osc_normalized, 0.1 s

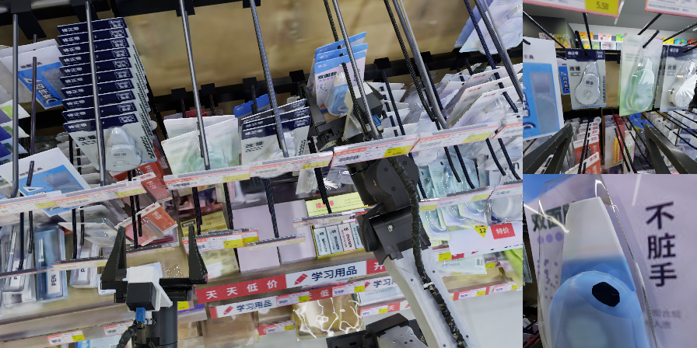R 385 -161 449, 95 22 23, 22 -97 0, 72. L 206 126 436, 96 -17 24, -17 -98 -1, 92. Camera 1 21 1140, 35 -7 -93, -20 -98 0

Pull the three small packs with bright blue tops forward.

[-0.053, 0.001, 0.001, 0.000, 0.000, 0.000, -0.32, 0.000, 0.000, 0.000, 0.000, 0.000, 0.000, -1.00]
